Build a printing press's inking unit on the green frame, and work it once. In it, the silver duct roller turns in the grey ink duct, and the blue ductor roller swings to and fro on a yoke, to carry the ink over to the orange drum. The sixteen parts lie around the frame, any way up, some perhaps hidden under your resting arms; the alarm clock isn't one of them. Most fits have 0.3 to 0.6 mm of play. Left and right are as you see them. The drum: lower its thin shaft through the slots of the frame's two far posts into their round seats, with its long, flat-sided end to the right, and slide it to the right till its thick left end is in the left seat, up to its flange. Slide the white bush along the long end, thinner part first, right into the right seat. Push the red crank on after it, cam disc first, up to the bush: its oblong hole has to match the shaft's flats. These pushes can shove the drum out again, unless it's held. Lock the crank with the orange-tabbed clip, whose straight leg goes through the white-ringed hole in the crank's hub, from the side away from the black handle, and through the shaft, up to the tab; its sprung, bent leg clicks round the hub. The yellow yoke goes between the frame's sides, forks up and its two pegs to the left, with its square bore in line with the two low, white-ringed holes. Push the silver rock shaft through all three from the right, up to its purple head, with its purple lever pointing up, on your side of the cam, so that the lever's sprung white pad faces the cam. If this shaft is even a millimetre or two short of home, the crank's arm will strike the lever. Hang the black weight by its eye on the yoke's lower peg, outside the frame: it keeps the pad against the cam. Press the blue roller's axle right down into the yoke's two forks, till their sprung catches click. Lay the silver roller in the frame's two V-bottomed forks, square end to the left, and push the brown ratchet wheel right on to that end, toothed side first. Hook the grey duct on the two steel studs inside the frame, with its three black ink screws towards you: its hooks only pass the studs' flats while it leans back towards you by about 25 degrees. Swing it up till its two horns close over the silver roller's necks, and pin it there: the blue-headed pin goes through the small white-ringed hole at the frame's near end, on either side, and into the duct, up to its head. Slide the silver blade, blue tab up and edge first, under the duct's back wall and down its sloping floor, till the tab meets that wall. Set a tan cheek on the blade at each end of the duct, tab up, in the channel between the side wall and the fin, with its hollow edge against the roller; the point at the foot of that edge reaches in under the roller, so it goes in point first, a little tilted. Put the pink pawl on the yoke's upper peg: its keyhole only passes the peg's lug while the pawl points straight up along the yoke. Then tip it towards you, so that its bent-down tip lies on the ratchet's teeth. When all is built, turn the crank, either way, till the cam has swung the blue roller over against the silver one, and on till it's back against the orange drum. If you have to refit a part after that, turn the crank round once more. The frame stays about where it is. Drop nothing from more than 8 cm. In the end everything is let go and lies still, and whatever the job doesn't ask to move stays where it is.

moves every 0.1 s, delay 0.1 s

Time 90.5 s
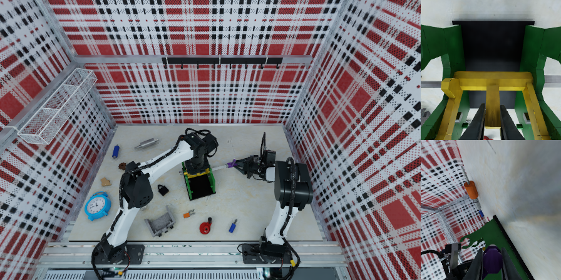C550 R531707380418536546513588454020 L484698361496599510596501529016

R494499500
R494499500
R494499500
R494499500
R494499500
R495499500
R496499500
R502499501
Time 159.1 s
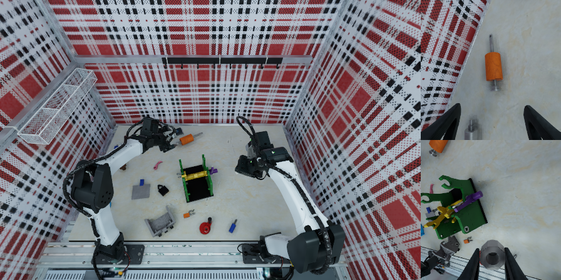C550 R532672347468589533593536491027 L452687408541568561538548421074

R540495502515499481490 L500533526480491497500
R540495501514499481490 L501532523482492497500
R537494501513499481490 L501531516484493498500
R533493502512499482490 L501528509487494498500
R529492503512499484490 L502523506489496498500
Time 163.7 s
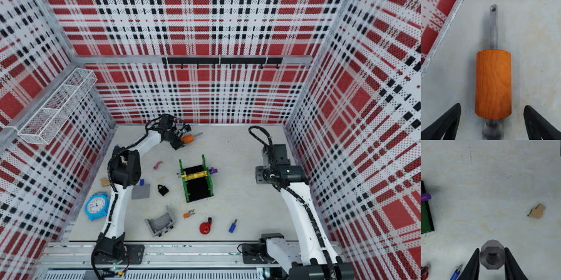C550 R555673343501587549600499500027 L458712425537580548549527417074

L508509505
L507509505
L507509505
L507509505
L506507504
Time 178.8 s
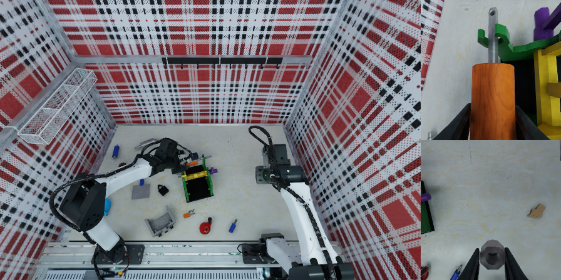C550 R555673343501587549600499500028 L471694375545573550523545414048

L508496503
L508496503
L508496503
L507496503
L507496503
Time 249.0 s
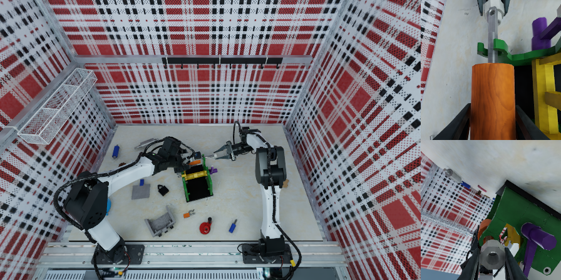C550 R505695384407534489529551419028 L474693375545574550522545414048

R493480497498499514490
R493483499499500513490
R493488499497500511490 L498501500499497500490
R494492498496500509490
R494495497496500508490
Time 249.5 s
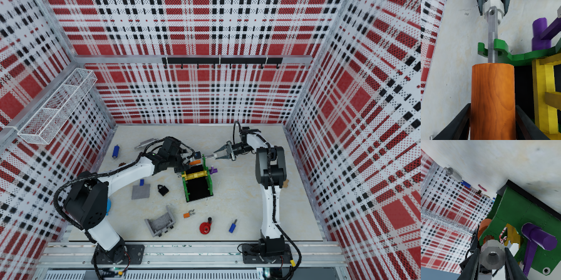C550 R505695384407534489529553420028 L474693375546574550523545414048

R495497497495500507490
R494496495494500507490
R494495493493499508490
R493492494494499509490
R493489494494500510490
R493489495494500510490
R493490494494500510490
R493490494494499510490
R493490494494499510490
R493489495494499510490
R493490495494500509490 L498501500499497500490
R493489495494500509490 L498501500499497500490
R493490495494500510490 L498501500499497500490
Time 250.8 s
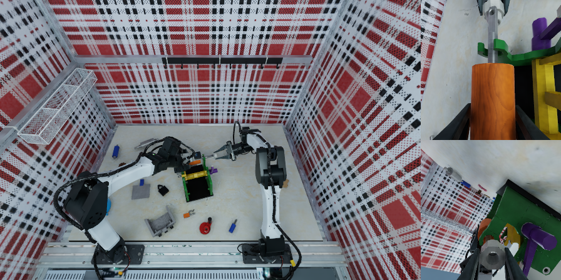C550 R505695384407534489529552420028 L474693375546574550522545414048

R493490495494500510490 L498501500499497500490
R493490495494500510490 L498501500499497500490
R490490494494500509490 L498501500499497500490
R487489493495500509490 L498501500498497500490
R486489493495500509490 L498501500498497500490
R483489492497499508490
R481488492499499506490
R480487491500498506490
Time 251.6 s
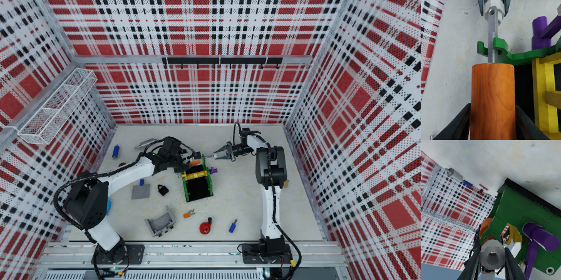C550 R505695384405531490524549416028 L474693375545574550522545413048

R478487491500498506490
R475487490500497505490
R475487489501496505490
R474487489501495505490
R500500500500500500490
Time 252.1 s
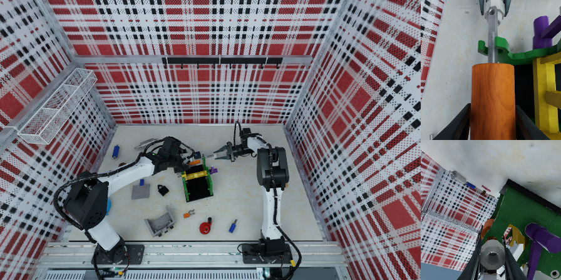C550 R504695384405530494521549415027 L474693375545574550523545414048

R500500500
R498499499
R498499499
R495495495501495503490
R493491492501491505490
R492494490499491505490
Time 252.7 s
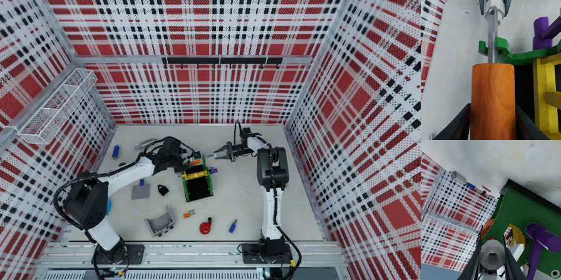C550 R505694384406532492524550417027 L474692375545574550525544414048

R492500487495493505490 L499501499
R491494486494496507490 L499502499
R489487486493497510490 L499502499
R489481490495498512490 L498501500
R489476493497498514490 L498501500
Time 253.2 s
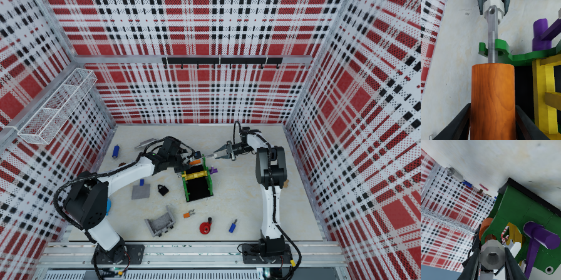C550 R505694384406532489527552419027 L474692375546574550523544414048

R489480496498498513490 L498501500
R490484498500498511490 L498501500
R491490497499498509490 L498501500
R492494496498498507490 L498501500
R492498496497498506490 L498501500
R492500495497498505490 L498501500
R492499493495498505490 L498501500
R491498491493498506490 L498501500
R491494491494498507490 L498501500
R490491492495498508490 L498501500
R490491492495498508490 L498501500
R490491492495498508490 L498501500
R490491492495498508490 L498501500
R490491492495498508490 L498501500
R491491493495498508490 L498501500
R491491493495498508490 L498501500
R491491493495498508490 L498501500
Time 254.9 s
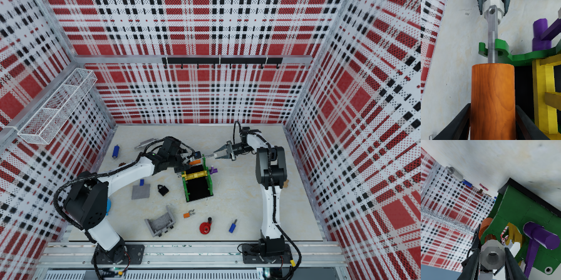C550 R505694384406532489527553419028 L474692375546574550523544413048

R491491493494498508490 L498501500
R488492493495499507490 L498501500
R485492493495500507490 L498501500
R483492492496500507490 L498501500
R482491492498500506490
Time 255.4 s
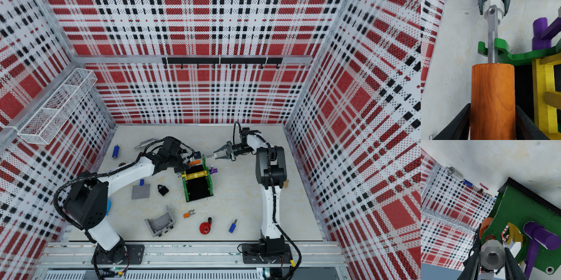C550 R505695384405530490524550417027 L474693375545574550523545413048

R481490492500498504490
R479489491500497504490
R479489491500497504490
R480489490501496504490
R480489490501496504490
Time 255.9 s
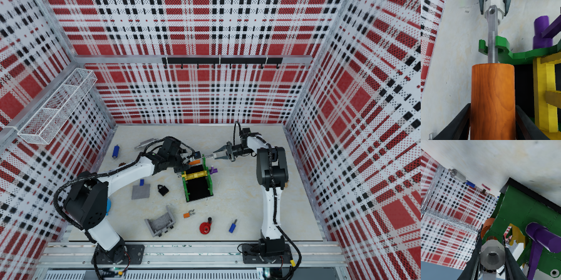C550 R504695384405529493522549416027 L473693375544574550524544414048

R480489490501495504490
R480489490501495504490
R481489489501495504490
R481489489501495504490
R480489489501495504490
R479487488502495504490
R477485486502495504490
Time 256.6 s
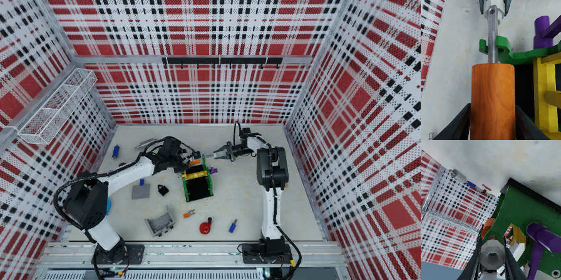C550 R504695384405529493521549415028 L473693375544574550524544414048

R477485486502495504490
R476485486501495504490
R474486486501494504490
R473486486501494504490
R472486485502494504490
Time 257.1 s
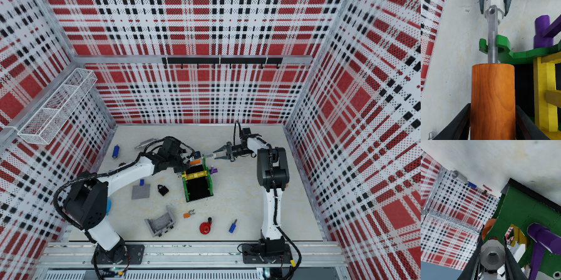C550 R504695384405530494520549415028 L473693375544575550524544414048

R472486485502494504490 L502500500
R472486485502493504490 L503500500
R470486484502493504490 L503500500
R470486484502493504490 L504500500
R469485483502493504490 L505500500
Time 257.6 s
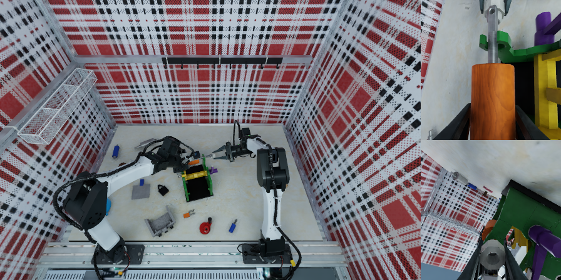C550 R503696384405531495520548415028 L472693375542576550525543413048

R470483483502493505490 L507498501
R470481483502493506490 L508497501502502497490
R500500500500500500490 L508497501502502497490
L508497501502502497490
R499499499 L508497501502502497490
